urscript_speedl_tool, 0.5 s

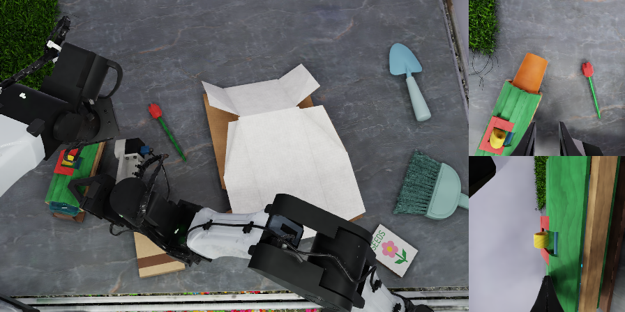R -236 769 235, -87 29 40, 29 95 -5, 0. L -199 723 330, 0 92 39, 96 -10 25, 25. Camera 850, 5 93 36, 100 -5 0

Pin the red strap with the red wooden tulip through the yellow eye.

speedl(in_tool([0.000, 0.000, 0.000, 0.00, 0.00, 0.00]), a=5) # right
rq_move(255) # right
speedl(in_tool([0.009, 0.134, 0.039, 0.40, 0.31, -0.13]), a=5) # left
rq_move(184) # left
